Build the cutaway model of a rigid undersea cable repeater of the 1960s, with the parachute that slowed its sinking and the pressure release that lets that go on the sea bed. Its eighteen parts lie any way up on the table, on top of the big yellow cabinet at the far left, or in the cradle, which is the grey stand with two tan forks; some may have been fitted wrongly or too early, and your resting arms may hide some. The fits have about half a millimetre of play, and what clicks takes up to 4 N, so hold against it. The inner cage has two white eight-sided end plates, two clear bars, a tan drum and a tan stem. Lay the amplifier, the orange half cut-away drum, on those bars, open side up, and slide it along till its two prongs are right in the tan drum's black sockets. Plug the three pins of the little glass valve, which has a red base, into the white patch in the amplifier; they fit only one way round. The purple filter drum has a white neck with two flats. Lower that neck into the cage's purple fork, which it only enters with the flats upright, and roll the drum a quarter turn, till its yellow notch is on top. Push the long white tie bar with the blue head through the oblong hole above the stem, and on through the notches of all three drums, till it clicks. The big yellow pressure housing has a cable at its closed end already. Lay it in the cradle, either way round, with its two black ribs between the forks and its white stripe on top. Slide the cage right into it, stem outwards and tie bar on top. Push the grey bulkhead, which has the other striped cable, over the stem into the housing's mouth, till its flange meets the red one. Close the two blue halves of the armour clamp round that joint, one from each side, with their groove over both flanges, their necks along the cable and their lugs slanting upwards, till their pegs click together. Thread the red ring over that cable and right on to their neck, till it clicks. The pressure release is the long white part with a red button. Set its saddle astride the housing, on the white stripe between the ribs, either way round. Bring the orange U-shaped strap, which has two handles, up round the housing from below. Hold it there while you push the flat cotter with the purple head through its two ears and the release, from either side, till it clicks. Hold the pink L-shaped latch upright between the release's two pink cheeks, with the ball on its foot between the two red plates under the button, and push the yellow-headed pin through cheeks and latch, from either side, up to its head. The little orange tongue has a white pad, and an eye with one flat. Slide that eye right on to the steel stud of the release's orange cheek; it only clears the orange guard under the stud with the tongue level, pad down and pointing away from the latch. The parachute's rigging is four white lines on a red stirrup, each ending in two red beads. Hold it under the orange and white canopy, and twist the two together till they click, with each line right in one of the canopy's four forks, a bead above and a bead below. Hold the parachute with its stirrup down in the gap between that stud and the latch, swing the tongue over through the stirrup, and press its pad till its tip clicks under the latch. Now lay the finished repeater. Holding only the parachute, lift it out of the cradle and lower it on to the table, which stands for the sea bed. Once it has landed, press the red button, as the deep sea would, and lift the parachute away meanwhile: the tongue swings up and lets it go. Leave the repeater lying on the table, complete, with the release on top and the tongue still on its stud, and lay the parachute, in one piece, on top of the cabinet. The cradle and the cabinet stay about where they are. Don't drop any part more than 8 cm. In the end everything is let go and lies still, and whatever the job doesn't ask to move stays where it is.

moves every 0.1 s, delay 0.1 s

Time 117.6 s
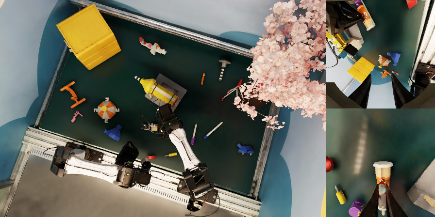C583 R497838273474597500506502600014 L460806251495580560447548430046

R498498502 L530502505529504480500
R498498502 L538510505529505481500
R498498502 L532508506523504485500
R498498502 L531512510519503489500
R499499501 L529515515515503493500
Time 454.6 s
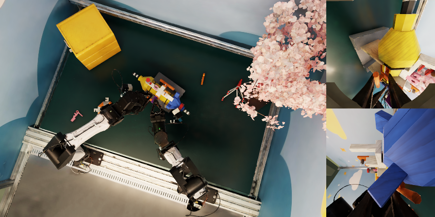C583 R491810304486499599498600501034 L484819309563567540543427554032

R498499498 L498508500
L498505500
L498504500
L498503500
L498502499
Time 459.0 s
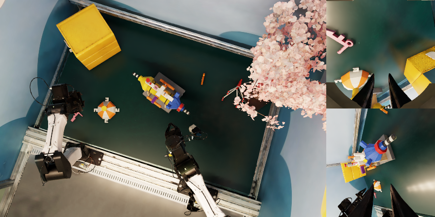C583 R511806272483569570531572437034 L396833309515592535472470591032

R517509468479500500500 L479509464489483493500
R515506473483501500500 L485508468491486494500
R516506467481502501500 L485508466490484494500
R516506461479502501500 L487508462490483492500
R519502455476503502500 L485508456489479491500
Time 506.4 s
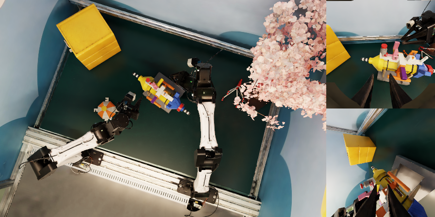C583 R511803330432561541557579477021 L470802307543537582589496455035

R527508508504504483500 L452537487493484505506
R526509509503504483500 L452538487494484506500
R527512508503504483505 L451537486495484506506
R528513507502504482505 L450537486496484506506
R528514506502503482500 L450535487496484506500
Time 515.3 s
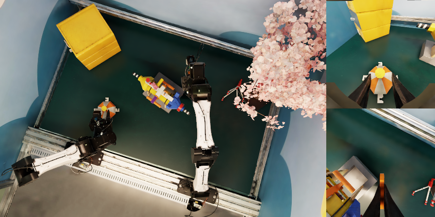C583 R531808331491589544598500520008 L426827293500543590600502499046

R455448455502472501493
R456450454502472502493
R460455453502473502493
R463459452502474502493
R471465459502479502493
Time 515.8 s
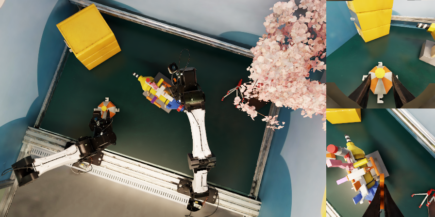C583 R515795319476589539586501551008 L426827293500543590600502499046

R471476459503478503493
R469486457503477503493
R474490464503481503493
R476496471505483504493
R480503478506486504493
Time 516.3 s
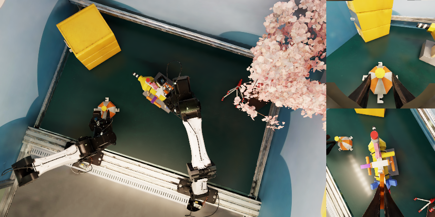C583 R506793307466589531572502570008 L426827293500543590600502499046

R484509478505488504493
R487505485506490504493
R490500492507492504493
R493497494507493504493
R494492494506495504493
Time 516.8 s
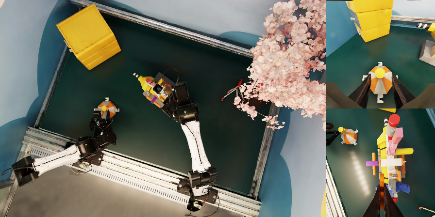C583 R503802302462588528564503577008 L426827293500543590600502499046

R497490496505496504493
R498488498505497503493
R500490498504498503493
R502493498503498503493
R503495498502499503493
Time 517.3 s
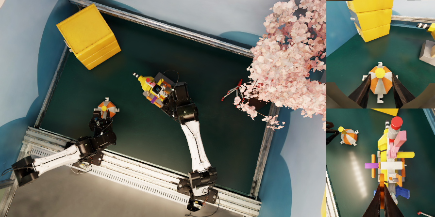C583 R502803303461587530561501579008 L426827293500543590600502499047

R503497498501499502493
R501497495
R499497494
R499497494
R499497494
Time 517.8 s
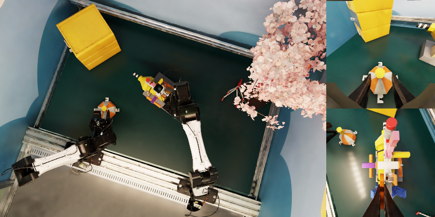C583 R504802305461586531561499579008 L426827293500543590600502499047

R499497494
R499497494
R499497494
R499496495
R500494496
R500493497
R500493498
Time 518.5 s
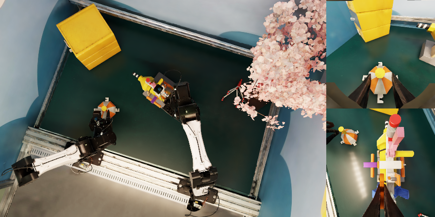C583 R503803304459586530560501580008 L426827293500543590600502499047

R500496499
hold
hold
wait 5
R500500501498499498493
R499499502496499496493
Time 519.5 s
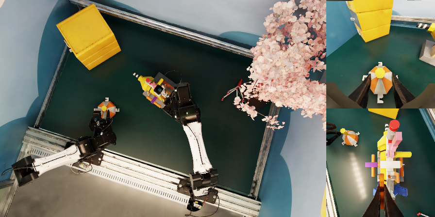C583 R503801303459586531560501580008 L426827293500543590600502499047

R501498505495499495493
R502504507493500493493
R503512503492500493493
R503516499492500494493
R502514497494500496493
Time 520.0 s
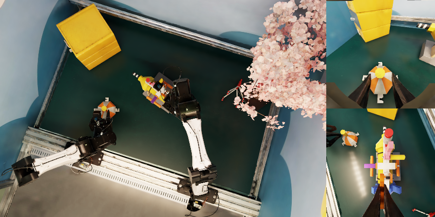C583 R504797306461587529560500580008 L426827293500543590600502499047

R501511499496500497493
R500509502498500497493
R500508503498500497493
R500508503
R499506502
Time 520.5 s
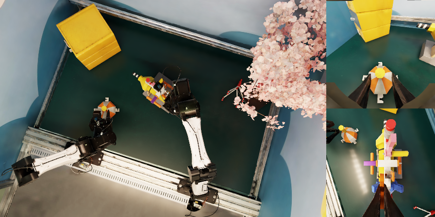C583 R505800305463589526560502580008 L426827293500543590600502499047

R498503500
hold
hold
hold
hold
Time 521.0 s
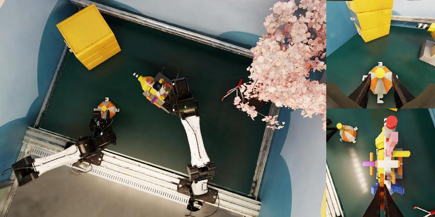C583 R504801305464590525560502580008 L426827293500543590600502499047

hold
R502500502
R504501503
R504501503
R504501502
R502500501
R502500501
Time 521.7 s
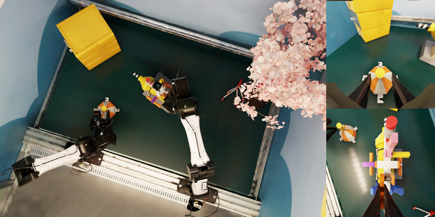C583 R504801305464590524560502580008 L426827293500543590600502499047

R502499501
R503500501
R502500500
R502500500
hold
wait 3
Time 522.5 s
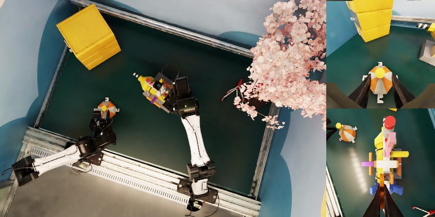C583 R505801306464590525560502580007 L426827293500543590600502499047

hold
R500500501
R501500502
hold
hold
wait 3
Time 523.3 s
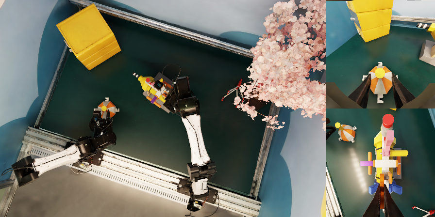C583 R505801306465590524560502580007 L426827293500543590600502499047

R500500501
R501500502
R501500502
hold
hold
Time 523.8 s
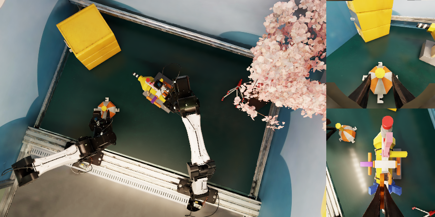C583 R505801306464590524560502580007 L426827293500543590600502499047

hold
hold
R501500502
R502500503
R502500503
R501500502
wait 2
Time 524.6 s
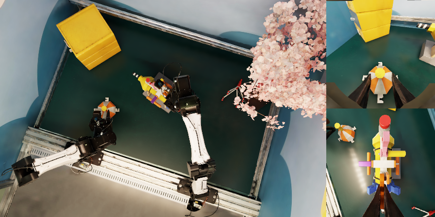C583 R506801307464590524560502580007 L426827293500543590600502499047

hold
R501499501
R501500502
R501500502
R501500502
hold
hold
hold
R501500501
R502499502
R502499502
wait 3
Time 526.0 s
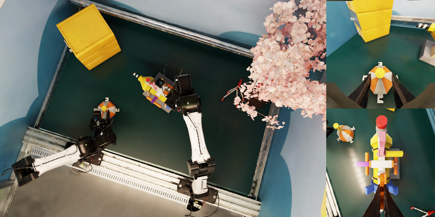C583 R507801308464590524560502580008 L426827293500543590600502499047

hold
R499500499499500500514
R500500499499500500514
R500500499500500500512
R500502498
R500503498
R500503498
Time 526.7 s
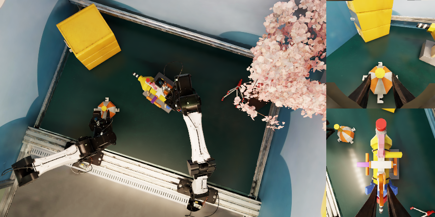C583 R507800308464590525560502580020 L426827293500543590600502499047

R500503498
R500502498
hold
hold
R500497501
R500497501
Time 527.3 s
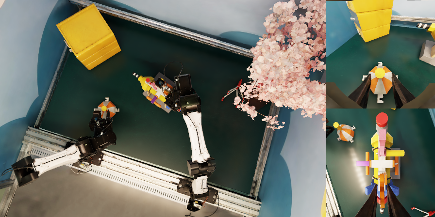C583 R507802308464590524560503580020 L426827293500543590600502499047

R500497501
R500497501
R500497501
R500497500
R500497500
R500497500
R500498500
R500498500
R500498500
R501498500
R501498500
R501498500
R500498500
R500498500
R500498500
R501498500
R500498500
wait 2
R504488497
R508479493
R512468482
R516464470
R526474474496506499500
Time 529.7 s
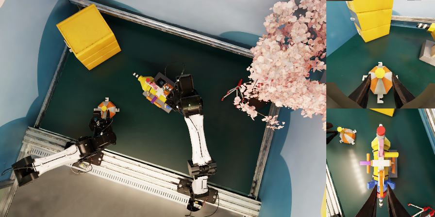C583 R508794307464589527560500580020 L426827293500543590600502499047

R533484484495512499500
R537504502494517499500
R537521516493520499500
R529525518493518499500
R528531523494518499500
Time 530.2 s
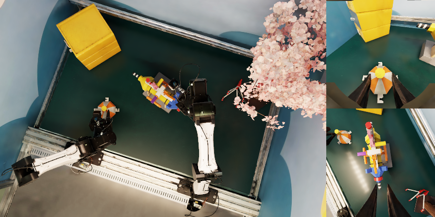C583 R521785304469589532572500569020 L426827293500543590600502499047

R529537527493519499500
R528539527493518500500
R531542528493519500500
R533541528494520500500
R530538525495518500500
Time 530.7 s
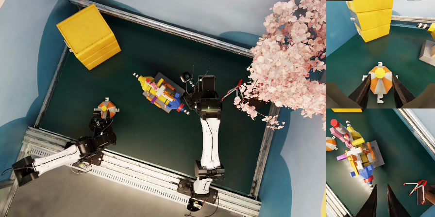C583 R532790311477590537585500553020 L426827293500543590600502499047

R533540525495519500500
R535542525495520500500
R532540523495518500500
R535542522495519500500
R537543521495520500500
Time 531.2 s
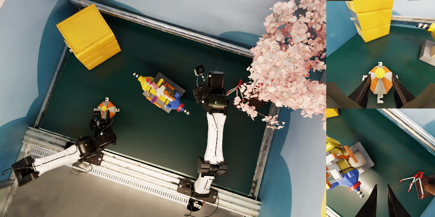C583 R544796317486590541595500533020 L426827293500543590600502499047

R533540519495518500500
R537542518496519501500
R539543518496520501500
R535540515496518501500
R538541515497519501505
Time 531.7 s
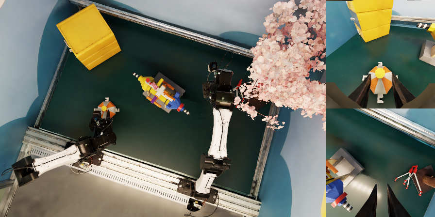C583 R557803322495590543599500511020 L426827293500543590600502499047

R539543514497520501505
R535541512497518501500
R539543512497519501500
R541545510497520501500
R537544509497518501500
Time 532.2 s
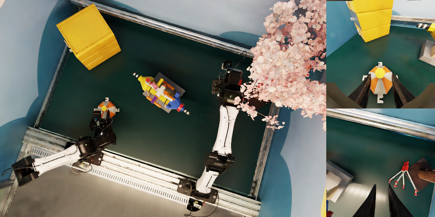C583 R570808325504589545599501489025 L426827293500543590600502499047

R540545507497519501500
R542546506497520501500
R537544505497518501500
R538549503497518501500
R536551501497518501500
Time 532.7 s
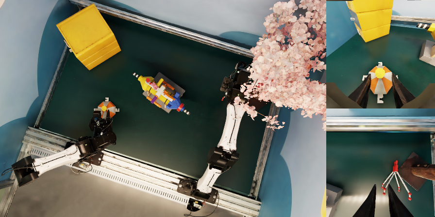C583 R584815327513589544595502468025 L426827293500543590600502499047

R530549501497515501500
R526548505497511500500
R521546507497506500500
R518545508497504500500
R514539505497503501500
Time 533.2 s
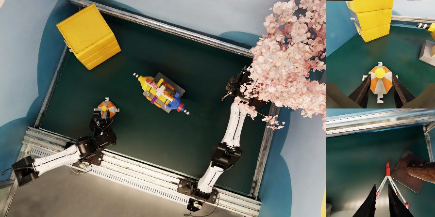C583 R593823328519589542590502456025 L426827293500543590600502499047

R514535505497502501500
R514530505497502501500
R514529506497501501500
R513528506
R512528504497501501500
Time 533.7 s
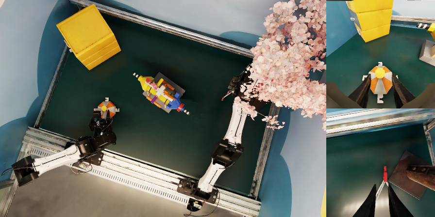C583 R597827329520588542589502454025 L426827293500543590600502499047

R511528503496500501500
R511529503496500501500
R508528502496499501500
R505528500495499501500
R503527499495499501500
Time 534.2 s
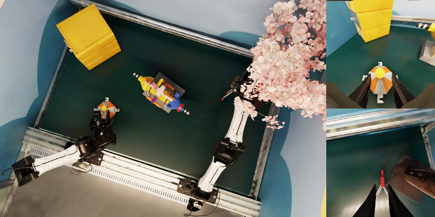C583 R601828331521588543588502453025 L426827293500543590600502499047

R502526500496499501500
R502527499496499501500
R502527499495499502500
R502525499496500502500
R502519499497500501500
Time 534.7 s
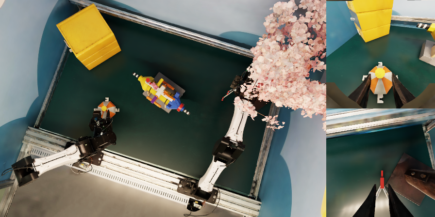C583 R601832331520589541589501454025 L426827293500543590600502499047

R501506499
R500496500
R500496500
R500496500
R499496500
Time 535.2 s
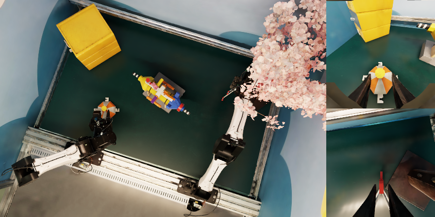C583 R601836330519590539589501454025 L426827293500543590600502499047

R500495500
R500495500
R500495500
R500496500
R500495500
R500496500
R500495500
R500495500
R500495500
R500495500
R500496501
R500497501
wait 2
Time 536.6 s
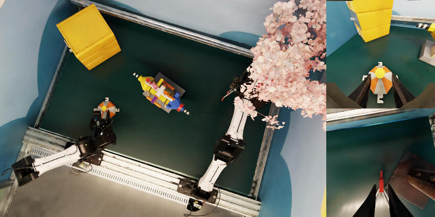C583 R601835330520590539589501454025 L426827293500543590600502499047

hold
R498506502500500501500 L499508504500499500493
R496512503499500501500 L499514507499499500493
R496513503 L499514506
R497516503 L500518505
R499518502 L503516504499503499500
R499520502 L502515504
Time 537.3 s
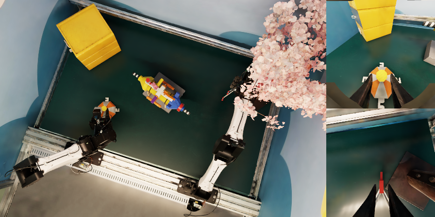C583 R601835331520589540589501454025 L425830296497543590600502502041

R500523502497500502500 L503513503499502499500
R502525502497501502500 L503511503
R502527502497501502500 L503510502
R501527502497500502500 L502511502
R500527502497500502500 L501512502498502499500
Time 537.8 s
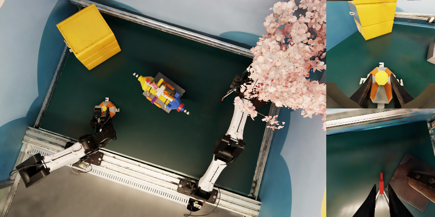C583 R602834332520589541589501454025 L425834297497544590600502502041

R500527501496500502500 L501510501
R500528500496500502500 L501508500
R499528500495501502500 L502507499
R499528500495501502500 L500507498
R499525499496500502500 L500507498
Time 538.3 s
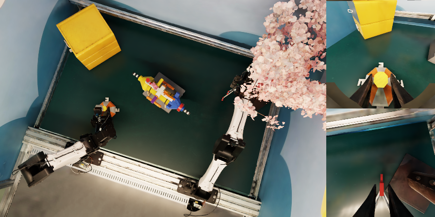C583 R602836332520589541589501454025 L426835298498544590600500502041

R499515499497500502500 L499507498
R499502500 L499506498
R500497500 L500503499
R499498500
hold
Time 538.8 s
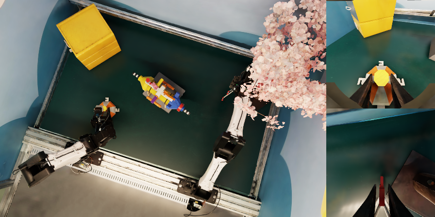C583 R602841332519590538589501454025 L425837298499545589600501501040

hold
hold
hold
hold
hold
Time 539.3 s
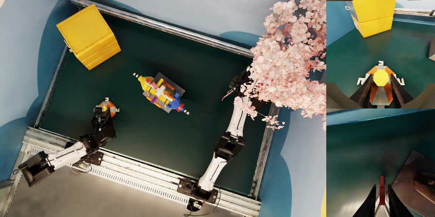C583 R602841332519591538589501454025 L426837298499545589600501501040

R500500500500500500474 L500500500500500500460
R501500500500500500474 L500500500500500500460
R500499500500500500491 L499500500500500500476
R500499500500500500491 L499500500500500501475
R500500500500500500491 L499500499500500501475
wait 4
L499500500500500500514
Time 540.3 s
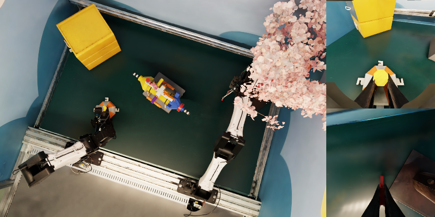C583 R602841332519591538589501454009 L426837298499545589600501501025

L499501500500500500510
L500500500500500500509
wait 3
L500498502502500500500
L500496503504500501500
L501493505506500501500
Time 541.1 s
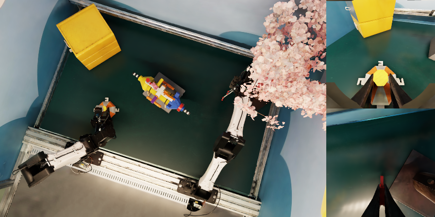C583 R602841332519591538589501454009 L425837298499545589600502500035

L501490506508500501500
L501489506507500500500
L501490505505499499500
L501492504504499498500
L501493503503499498500
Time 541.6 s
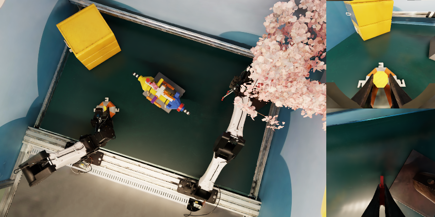C583 R602841332519591538589501454009 L425836299499541591600505499035

L501494503503499498500
L500495503502499498500
L500495502502499498500
L500497501
L500498501
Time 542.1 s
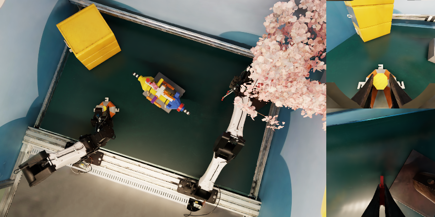C583 R602841332519591538589501454009 L426835299499540592600503499035

hold
hold
hold
hold
L500501500500500500465
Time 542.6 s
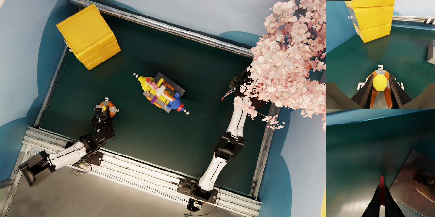C583 R602841332519591538589501454009 L426834300499539592600502500035

L500501499500500500465
L500502499499500500475
L500502499499500500475
L500502499499500501475
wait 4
R493491495 L504490500
R486481490 L508478501500500500490
R478477479499501504491 L509463501
